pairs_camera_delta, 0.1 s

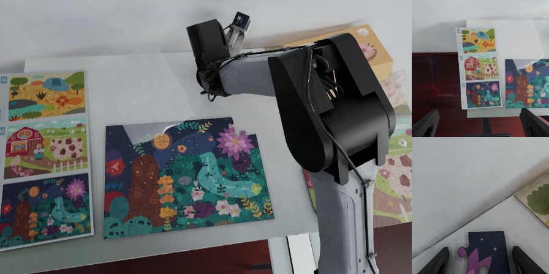R 69 -194 728, 31 -40 86, 90 43 -13, 75. L -306 -42 286, -12 -5 99, 99 -9 12, 95. Camera 582, 8 -43 -90

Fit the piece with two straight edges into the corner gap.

R: position x=+2 y=+0 z=+3 rotation rx=-0.4 ry=-0.2 rz=-0.2 grip=+1 | L: position x=+0 y=+0 z=+0
